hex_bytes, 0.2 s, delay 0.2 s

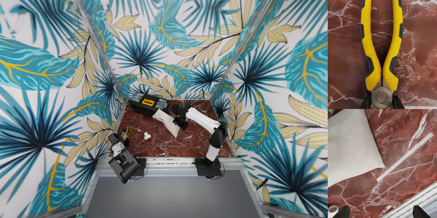R 139 712 368, 1 100 -1, 70 -2 -71, 74. L -352 868 308, -6 84 54, 100 6 1, 24. Camera 891, 0 78 62, 100 0 0

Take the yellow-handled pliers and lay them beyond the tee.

80080080080080080031F8047F77FB80F7FA80CFFF
